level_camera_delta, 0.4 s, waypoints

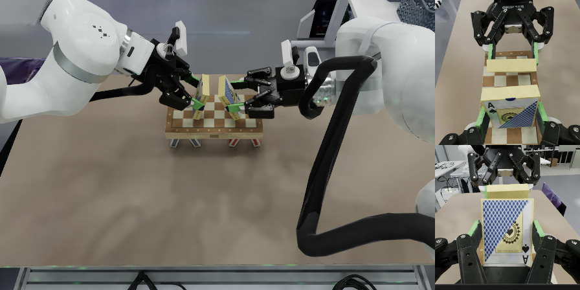R 32 590 516, -98 20 4, 5 3 100, 65. L -44 591 519, 74 68 1, 4 -2 -100, 65. Camera 778, 0 84 54, 100 0 0

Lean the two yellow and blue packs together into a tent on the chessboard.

R494501506504495519459 L501501502503503498460
